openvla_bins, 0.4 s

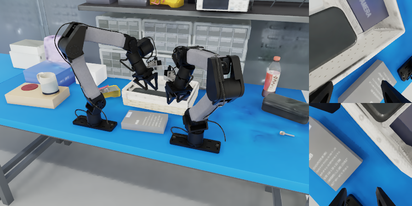R 83 -11 1098, -25 70 67, 87 -13 47, 47. L -18 -75 1192, 45 80 39, 59 6 -81, 77. Camera 635, 0 -88 -48

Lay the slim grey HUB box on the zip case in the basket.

119 136 125 119 142 155 151 107 145 110 118 101 120 201
